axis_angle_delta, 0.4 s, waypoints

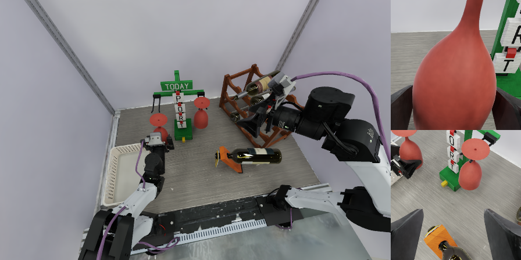R 244 -104 443, 73 62 -27, 65 -76 0, 69. L 370 222 186, 100 -6 2, -6 -100 -2, 82. Camera -27 107 824, 53 -8 -84, -17 -99 -1

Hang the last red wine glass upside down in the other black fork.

right position: 0.0 0.0 0.0; rotation: 0.92 -0.39 0.02 0.1; gripper: 7.0
left position: 0.7 0.0 3.1; rotation: -0.37 -0.93 0.03 5.4; gripper: 6.6
